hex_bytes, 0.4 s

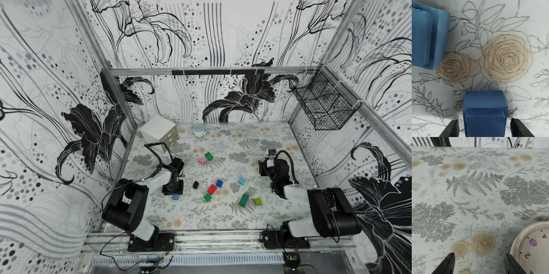R 323 821 489, -8 49 87, 100 3 7, 50. L -171 885 340, 1 100 1, 100 -1 2, 47. Camera 906, -1 77 64, 100 1 0

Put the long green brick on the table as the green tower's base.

6946576296F54EE9A279C8178076457FD8088017CA
